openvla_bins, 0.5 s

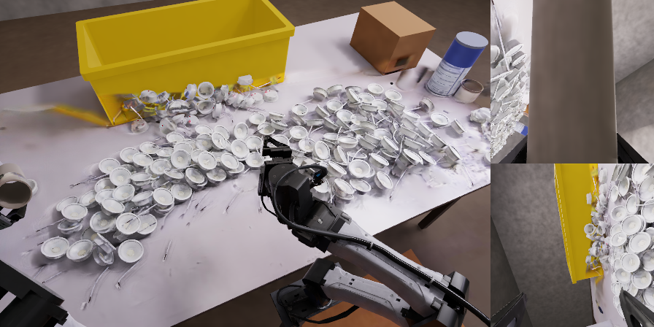R 53 -20 722, -20 -64 74, -5 76 65, 92. L -591 63 740, 16 -69 71, -52 -67 -53, 70. Camera 874, 0 -61 -79

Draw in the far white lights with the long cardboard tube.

128 128 128 128 128 128 255 127 145 153 128 128 130 79
